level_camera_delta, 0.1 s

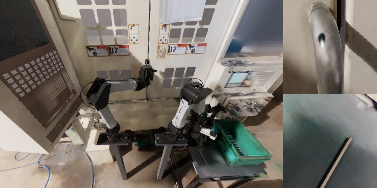R 428 751 403, 34 73 -59, -78 -13 -61, 51. L 40 403 787, 7 11 99, 100 2 -7, 35. Camera 869, 0 62 78, 100 0 0

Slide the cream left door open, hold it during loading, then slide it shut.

R509525487492526484499 L502494507500500498481
